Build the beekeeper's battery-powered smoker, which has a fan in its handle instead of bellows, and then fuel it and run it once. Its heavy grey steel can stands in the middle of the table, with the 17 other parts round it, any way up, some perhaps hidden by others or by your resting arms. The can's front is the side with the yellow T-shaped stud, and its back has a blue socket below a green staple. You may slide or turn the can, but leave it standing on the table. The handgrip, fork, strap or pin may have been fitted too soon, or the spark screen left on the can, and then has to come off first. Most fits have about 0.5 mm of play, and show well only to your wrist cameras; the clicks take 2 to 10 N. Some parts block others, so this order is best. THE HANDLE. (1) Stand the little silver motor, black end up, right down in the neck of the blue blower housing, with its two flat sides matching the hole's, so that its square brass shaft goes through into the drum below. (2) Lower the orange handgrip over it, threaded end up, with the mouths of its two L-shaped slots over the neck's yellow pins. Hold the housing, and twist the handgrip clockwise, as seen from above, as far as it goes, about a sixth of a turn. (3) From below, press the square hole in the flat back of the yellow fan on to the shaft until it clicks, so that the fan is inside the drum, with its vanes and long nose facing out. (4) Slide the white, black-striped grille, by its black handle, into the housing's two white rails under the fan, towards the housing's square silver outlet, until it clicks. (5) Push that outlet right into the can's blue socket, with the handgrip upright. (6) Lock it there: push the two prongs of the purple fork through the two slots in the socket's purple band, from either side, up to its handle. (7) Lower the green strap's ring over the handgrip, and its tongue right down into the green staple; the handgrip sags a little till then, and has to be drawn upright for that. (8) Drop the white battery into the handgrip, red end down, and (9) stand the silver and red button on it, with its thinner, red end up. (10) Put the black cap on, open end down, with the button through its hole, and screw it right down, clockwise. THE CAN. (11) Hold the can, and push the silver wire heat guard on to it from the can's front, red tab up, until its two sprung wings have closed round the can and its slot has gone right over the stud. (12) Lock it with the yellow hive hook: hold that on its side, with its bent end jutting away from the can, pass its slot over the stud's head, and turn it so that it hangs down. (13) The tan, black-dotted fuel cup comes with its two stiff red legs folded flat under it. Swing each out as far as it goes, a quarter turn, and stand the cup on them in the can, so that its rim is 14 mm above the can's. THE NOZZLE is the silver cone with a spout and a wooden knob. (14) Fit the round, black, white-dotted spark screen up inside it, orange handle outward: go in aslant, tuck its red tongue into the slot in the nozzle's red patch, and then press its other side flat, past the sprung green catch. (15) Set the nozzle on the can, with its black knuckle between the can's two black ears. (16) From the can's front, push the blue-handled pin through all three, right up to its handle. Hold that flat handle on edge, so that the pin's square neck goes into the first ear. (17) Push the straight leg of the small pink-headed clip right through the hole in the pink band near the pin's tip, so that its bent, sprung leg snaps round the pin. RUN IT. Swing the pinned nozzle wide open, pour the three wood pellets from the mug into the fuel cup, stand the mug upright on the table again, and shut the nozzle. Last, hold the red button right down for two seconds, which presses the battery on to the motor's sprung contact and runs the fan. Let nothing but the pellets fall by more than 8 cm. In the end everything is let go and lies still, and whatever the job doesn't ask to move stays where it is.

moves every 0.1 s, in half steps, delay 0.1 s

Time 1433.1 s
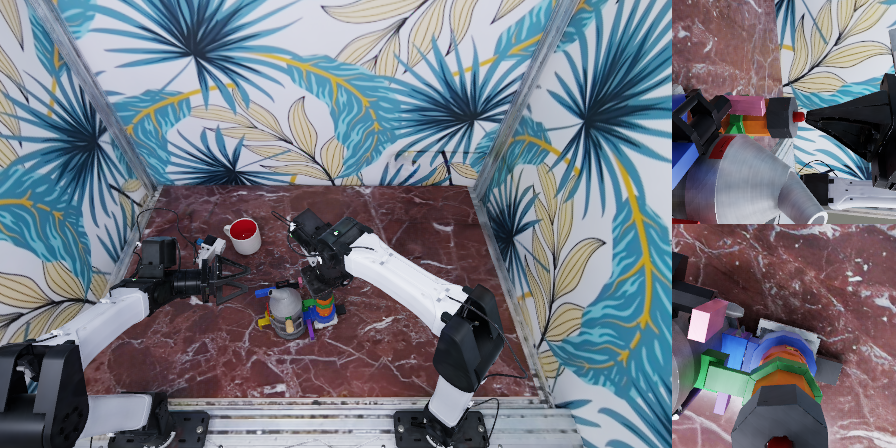C551 R495678346489598519587500550000 L452673346596522516523403496094

R501520494493500495500
R501520494493500495500
R501520494493500495500
R501520494493500495500
R501520494493500495500
R501520494493500495500
R501520494493500495500
R501520494493500495500
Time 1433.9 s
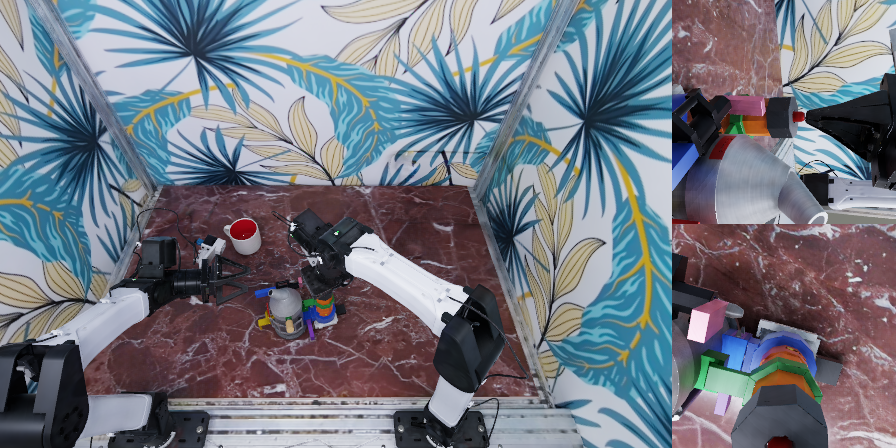C551 R495678346489597520587500550000 L452673346596522516523403496094

R501520494493500495500
R501520494493500495500
R501520494493500495500
R501520494493500495500
R501520494493500495500
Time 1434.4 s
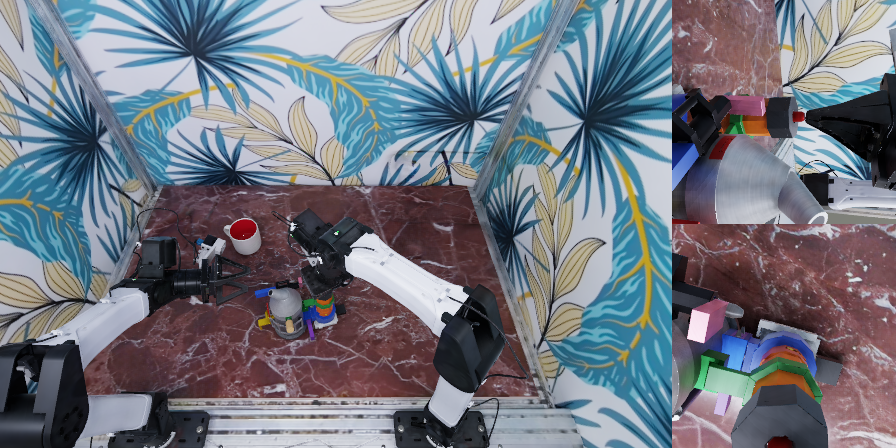C551 R495678346489597520587500550000 L452673346596522516523403496094

R501520494493500495500
R501520494493500495500
R502520496493500495500
R501520494493500495500
R501520494493500495500
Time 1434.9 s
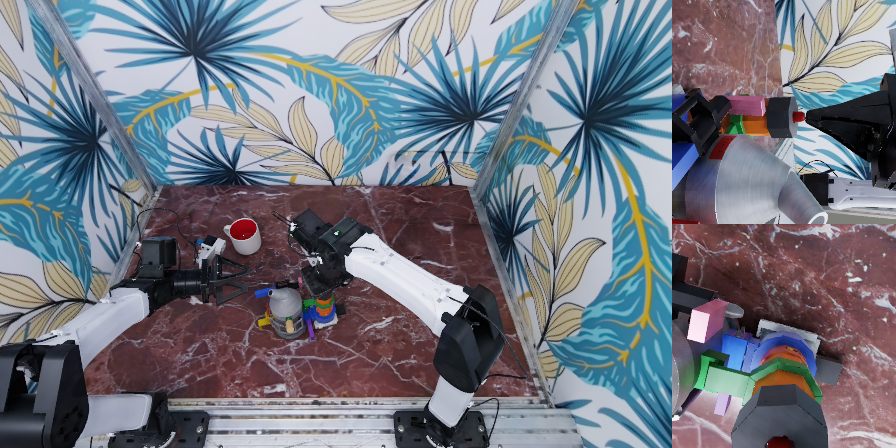C551 R495678346489597520587500550000 L452673346596522516523403496094

R501520494493500495500
R501520494493500495500
R501520494493500495500
R502520496493500495500
R501520494493500495500
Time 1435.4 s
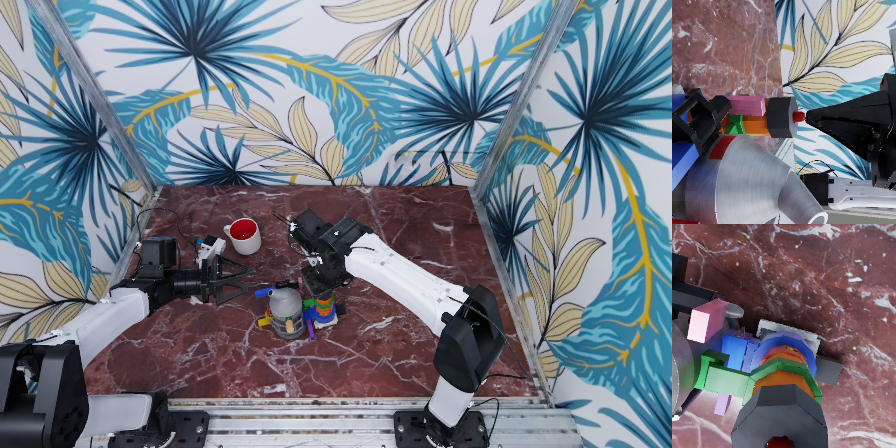C551 R495678346489597520587500550000 L452673346596522516523403496094

R501520494493500495500
R501520494493500495500
R501520494493500495500
R501520494493500495500
R501520494493500495500
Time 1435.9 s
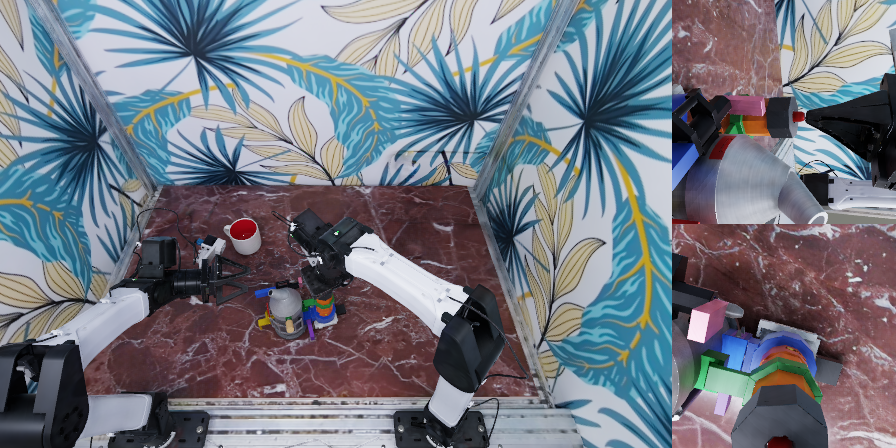C551 R495678346489597520587500550000 L452673346596522516523403496094

R501520494493500495500
R501520494493500495500
R501520494493500495500
R501520494493500495500
R501520494493500495500
R501520494493500495500
R501520494493500495500
R501520494493500495500
R501520494493500495500
R501520494493500495500
R501520494493500495500
R501520494493500495500
R501520494493500495500
R501520494493500495500
R501520494493500495500
R501520494493500495500
R501520494493500495500
R501520494493500495500
R501520494493500495500
R501520494493500495500
R501520494493500495500
R501520494493500495500
R501520494493500495500
R501520494493500495500
R501520494493500495500
R501520494493500495500
R501520494493500495500
R501520494493500495500
R502520496493500495500
R502520496493500495500
R501520494493500495500
R501520494493500495500
R502520496493500495500
R501520494493500495500
R501520494493500495500
R501520494493500495500
R502520496493500495500
R502520496493500495500
R501520494493500495500
R501520494493500495500
R502520496493500495500
R501520494493500495500
R501520494493500495500
R501520494493500495500
R501520494493500495500
R501520494493500495500
R501520494493500495500
R501526494493500495500
R501530494493500495500
R501530494493500495500
R501530494493500495500
R501530494493500495500
R501530494493500495500
R501530494492500493500
R501530494492500493500
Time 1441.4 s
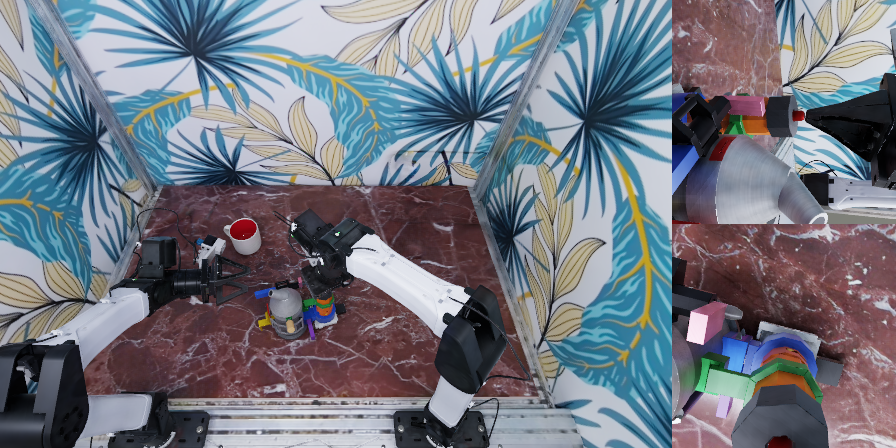C551 R495678346488597520587500550000 L452673346596522516523403496094

R501530494492500493500
R501530494492500493500
R501530494492500493500
R501530494492500493500
R501530494492500493500
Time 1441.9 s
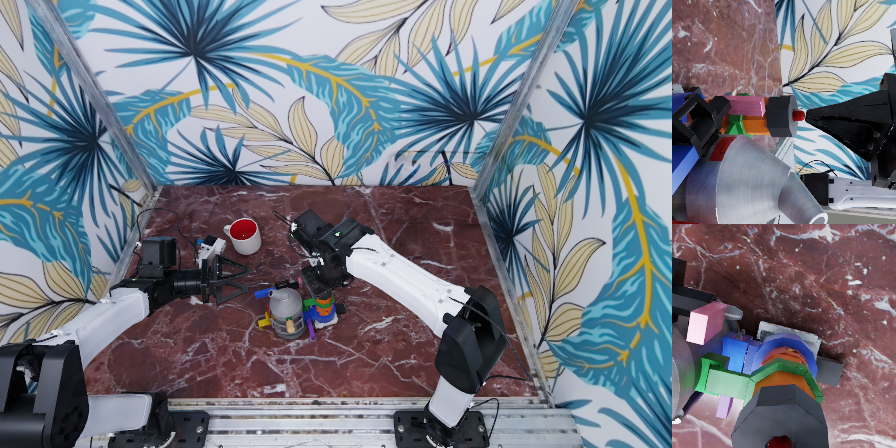C551 R495678346488597520587500549000 L452673346596522516523403496094

R502530493492500493500
R501530494492500493500
R501530494492500493500
R501530494492500493500
R502530493492500493500
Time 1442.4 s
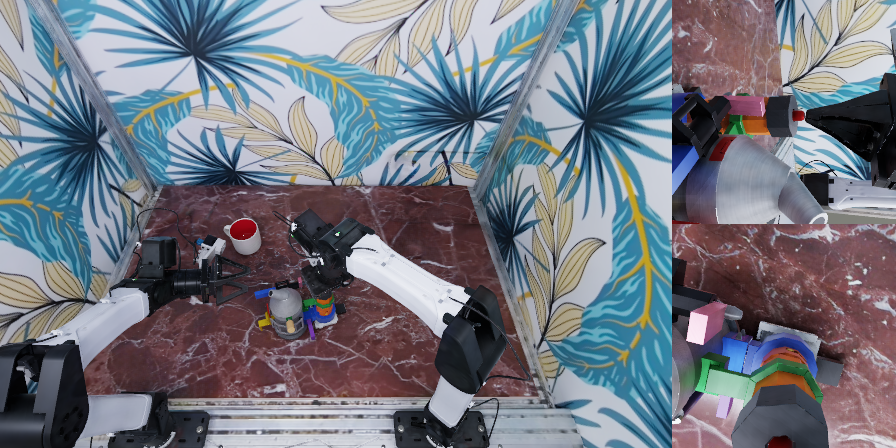C551 R495678346488597520587500549000 L452673346596522516523403496094

R502530493492500493500
R501530494492500493500
R502530493492500493500
R502530493492500493500
R502530493492500493500
R502530493492500493500
R501530494492500493500
R502530493492500493500
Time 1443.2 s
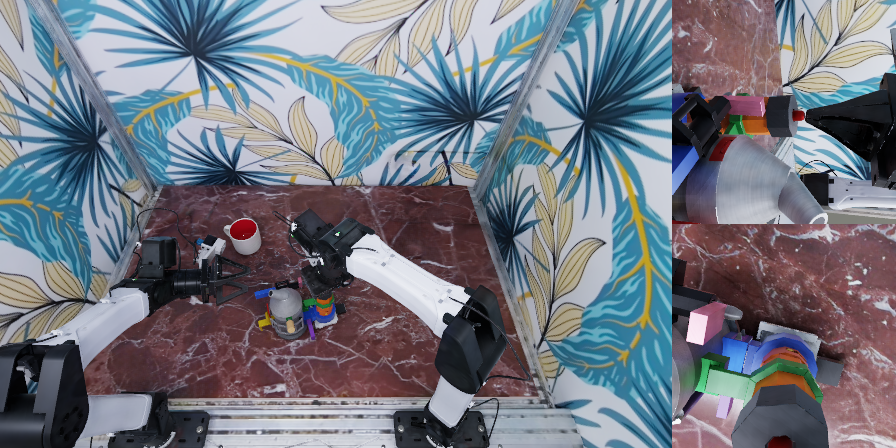C551 R495678346488597520587500549000 L452673346596522516523403496094

R502530493492500493500
R502530493492500493500
R502530493492500493500
R502530493492500493500
R502530493492500493500
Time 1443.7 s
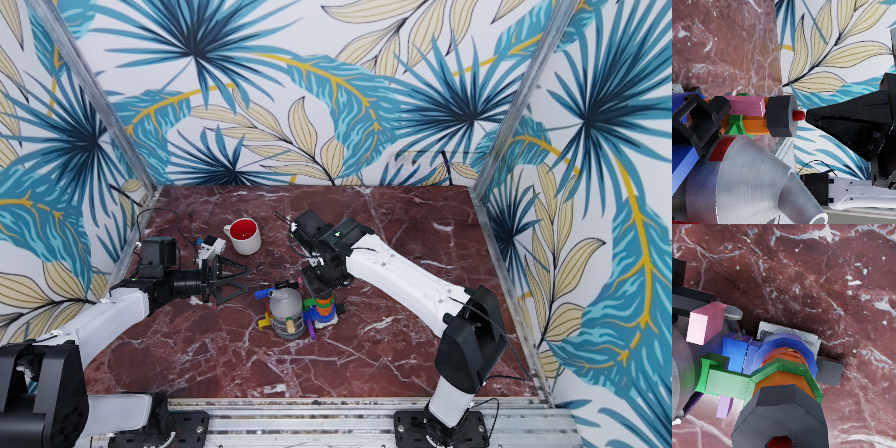C551 R495678346488597520587500549000 L452673346596522516523403496094

R502530493492500493500
R502530493492500493500
R502530493492500493500
R502530493492500493500
R502530493492500493500
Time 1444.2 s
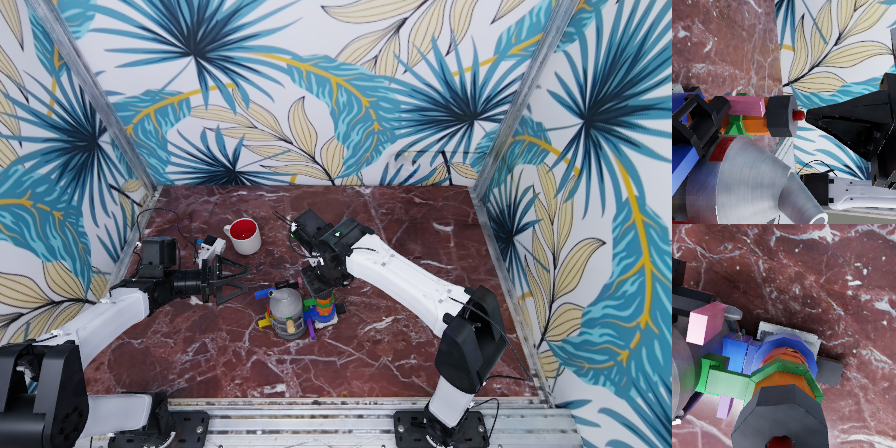C551 R495678346488597520587500549000 L452673346596522516523403496094

R502530493492500493500
R502530493492500493500
R502530493492500493500
R502530493492500493500
R502530493492500493500
R502530493492500493500
R502530493492500493500
R502530493492500493500
R502530493492500493500
R502530493492500493500
R502530493492500493500
R502530493492500493500
R502530493492500493500
R502530493492500493500
R502530493492500493500
R502514493492500493500
R502498493492500493500
R502484493492500493500
R501470494492500493500
R501454494496500495500
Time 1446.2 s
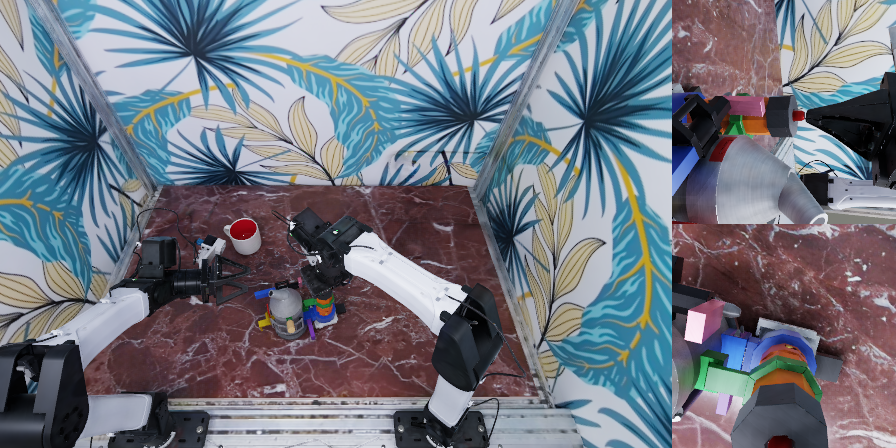C551 R495678346490598519587499550000 L452673346596522516523403496094

R501446494
R502442493
R502438493
R502454493
R502472493
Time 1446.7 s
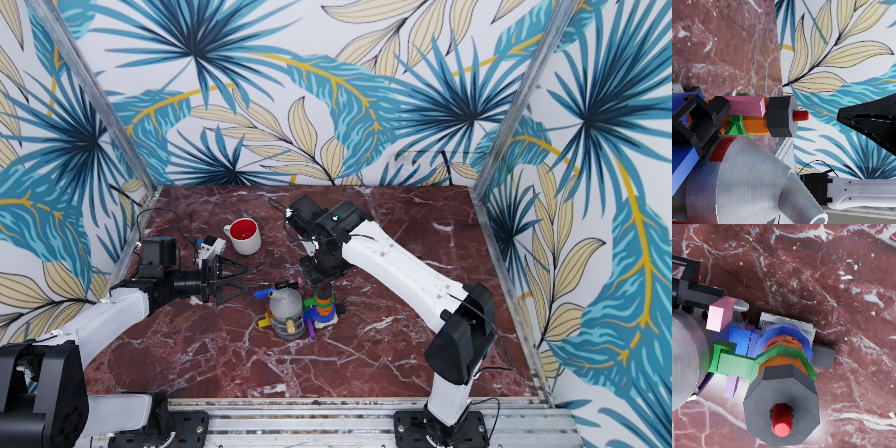C551 R495670346491598518587499550000 L452673346596522516523403496094

R504486492
R502488496
R499486498
R497486500
R494486499
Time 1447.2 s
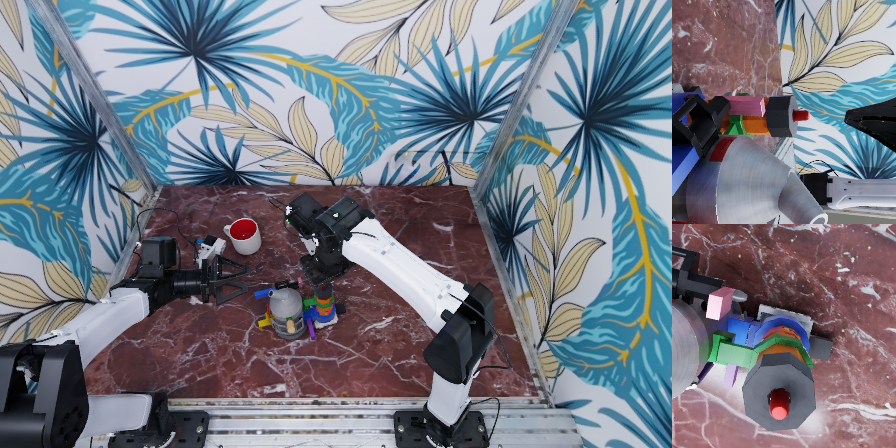C551 R495668346492598516587499550000 L452673346596522516523403496094

R496486501
R496486501
R496484501
R494486499
R496484501
R496484501
R503480503499506508540 L496498495496494501500
R509476505499512514540 L492496491490490503500
R528466513493526529540 L486488480477478506500
R546454519491538543540 L479486474464466509500
R559438519490548554540 L471486464446454513500
R556426519491552562530 L464490459433444516500
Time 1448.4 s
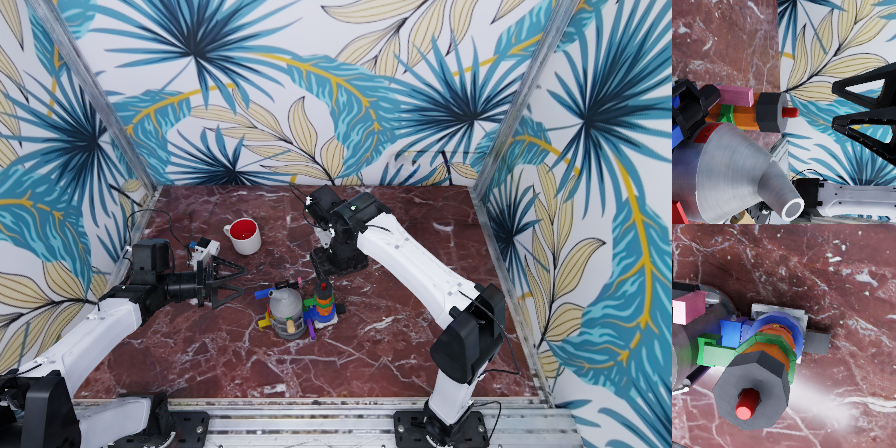C551 R500669348487598511591508540064 L452669343595524521524403502094

R544428516492548563513 L459496459423438516500
R535436515489544560505 L457496460420436516500
R526444513490538554500 L459492462423438516500
R520444512492534550500 L459496459423440516500
R513448507495528545500 L462500456427444515500
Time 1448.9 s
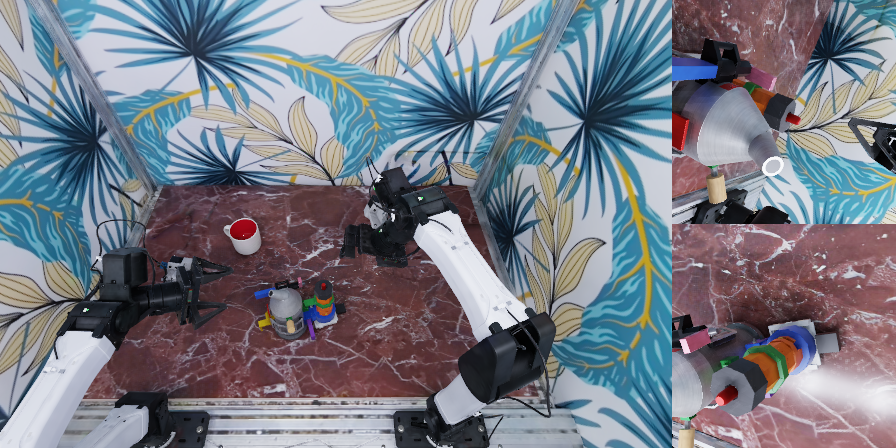C551 R515661354458590514591542502093 L445662335581544540524414546094

R509448505499524540500 L460504457432446514500
R504452502501518530500 L464504459439450513500
R498456501502512524500 L466502461444452514500
R494462499504506517500 L468500464452458513500
R493466498506502513500 L468500467456460512500
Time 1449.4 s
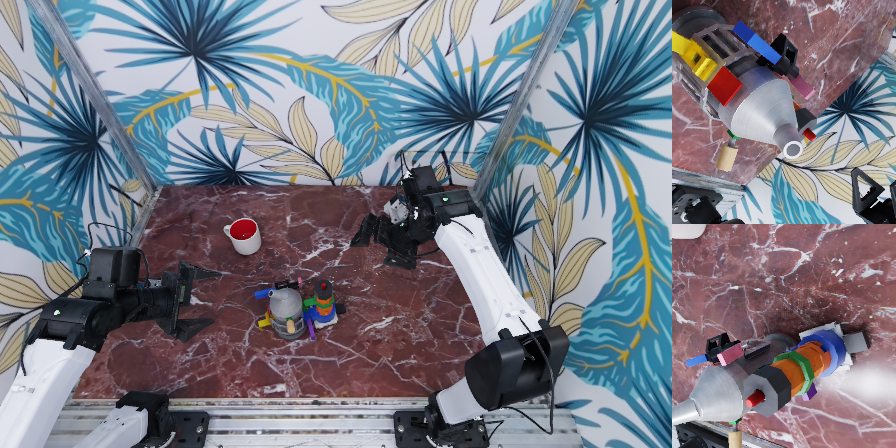C551 R519657355447583516582556486093 L442659329568561541514435575094

R492470496508502509500 L470504473462464513500
R493472495508500507500 L473504476466470512500
R495472497508500507500 L478504482475476510500
R495470497508500507500 L481504487479480509500
R495470497508500507500 L487506490485486507500
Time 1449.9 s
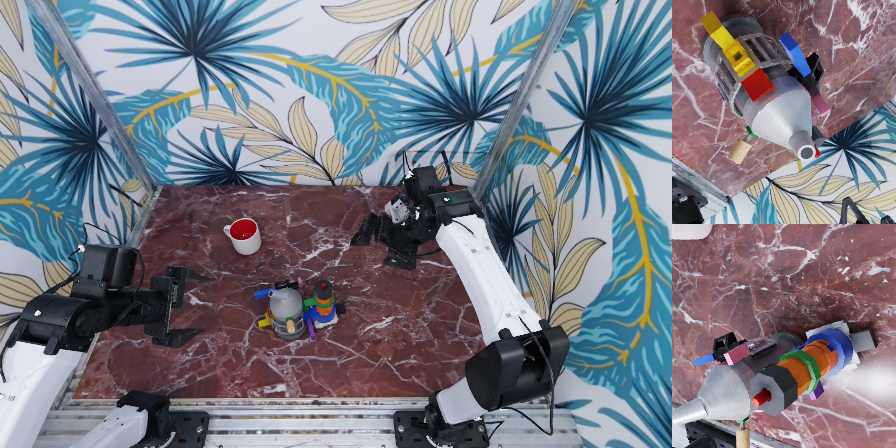C551 R519657355444581516580558485093 L438657324557572540502451587094

R495470497508500507500 L488504494491490505500
R496470498508500507500 L490502498494492505500
R496470498509500505500 L492502499495494504500
R496470498509500505500 L492502499495494504500
R496470498508500504500 L492500499495494504500
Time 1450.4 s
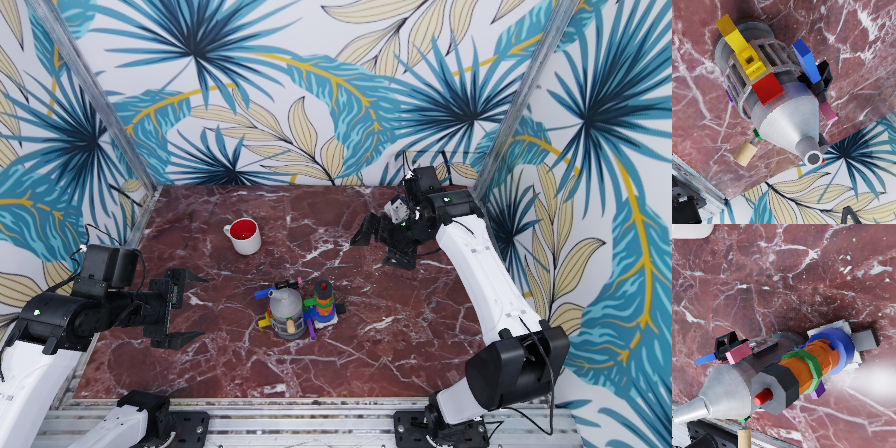C551 R519657355444581516580558485093 L438657323556574538500454589094

R496472498508500504500 L492500499495496504500
R496470498508500504500 L493500501495496504500
R496472498508500504500 L493500501498496504500
R496470498508500504500 L494498499498496504500
R496470498508500504500 L494498499
R496470498508500504500 L493498501498496504500
R496470498508500504500 L493498501498494504500
R496470498508500504500 L491498502498494504500
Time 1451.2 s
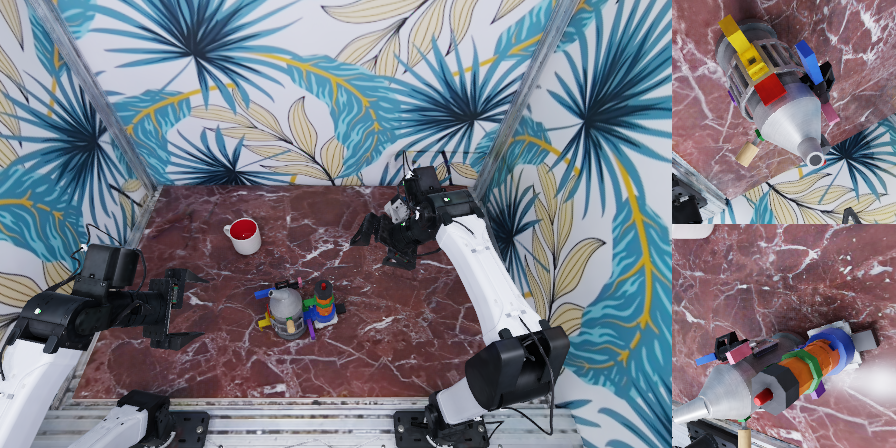C551 R519657355444581516580558485093 L438657323556574538500455589094

R496472498508500504500 L491498502498494504500
R496474498507500505500 L493498501
R497482497 L493498501
R497490500 L493498501
R497492500 L493498501
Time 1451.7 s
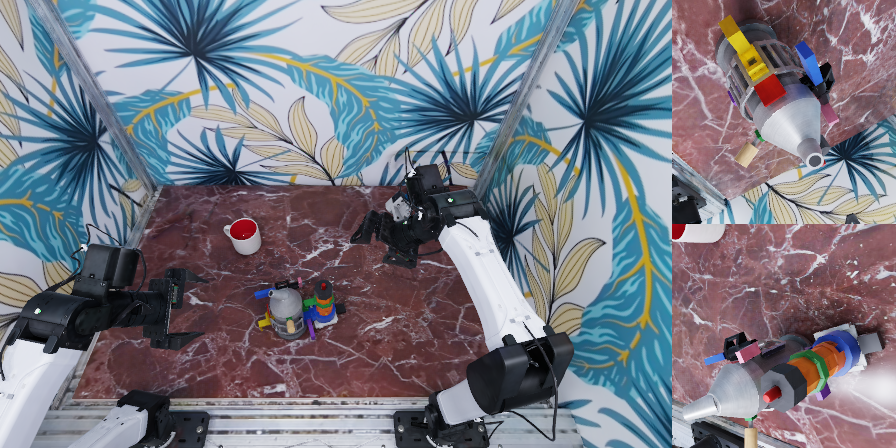C551 R519654355443580518579560486093 L438657323555574538499455589094

R497492500 L493498501
R497492500 L493498501
R497494500 L493498501
R497492500 L493498501
R497494500 L494498499
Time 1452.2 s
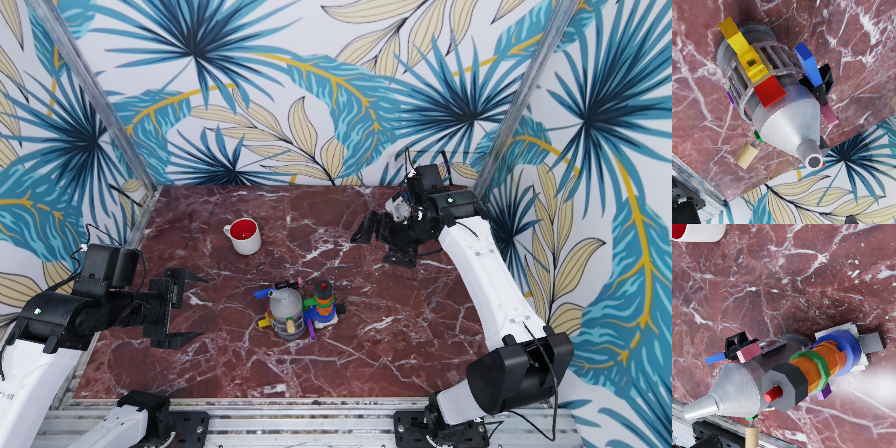C551 R519654355443580518579560486093 L437657323555574538499455589094

R497494500 L496500498
R497494500
R498494501
R498494501
R498494501
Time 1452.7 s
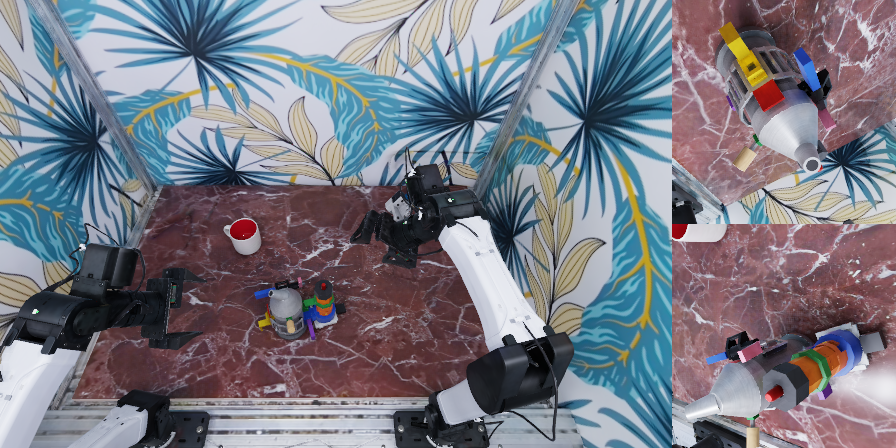C551 R518654355443580518579560486093 L437657323553575539498455589094

R500496500
hold
hold
hold
hold
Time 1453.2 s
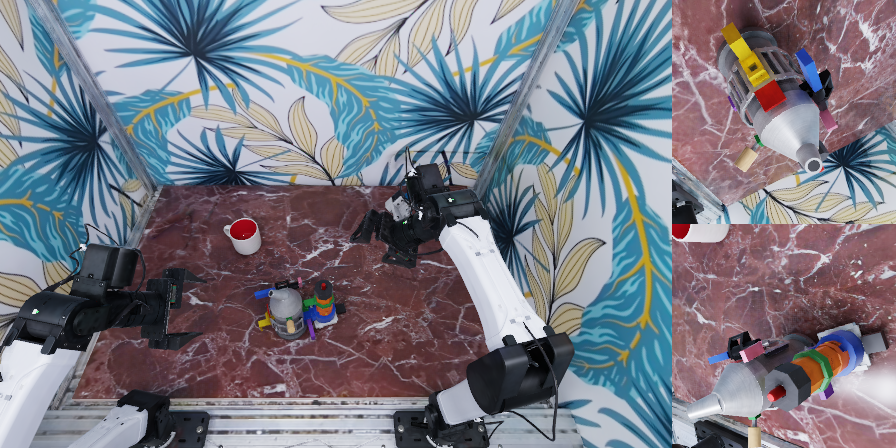C551 R518653355442579519579560487093 L437657323553575539498456590094

hold
hold
hold
hold
hold
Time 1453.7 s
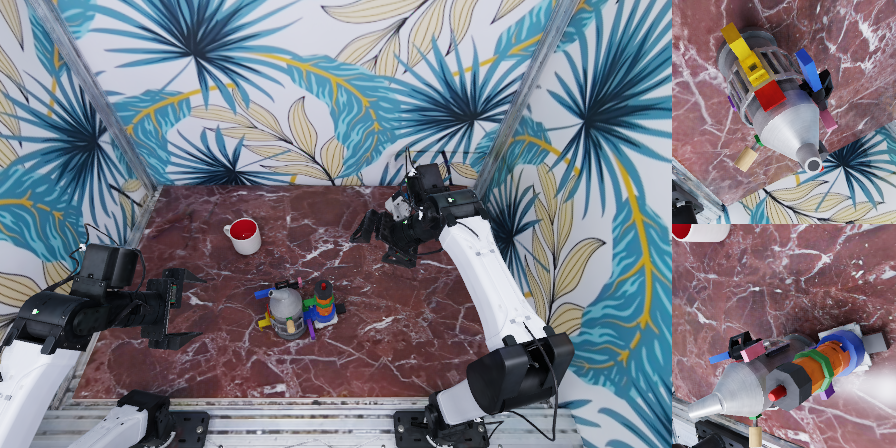C551 R518653355442579519579561487093 L437657323553575539498456590094

hold
hold
hold
hold
hold
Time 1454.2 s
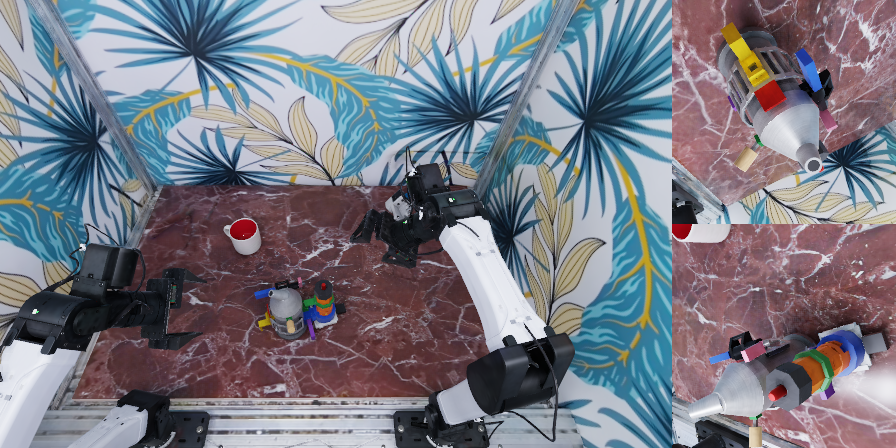C551 R518653355442579519578561487093 L437657323553575539498456590094

done
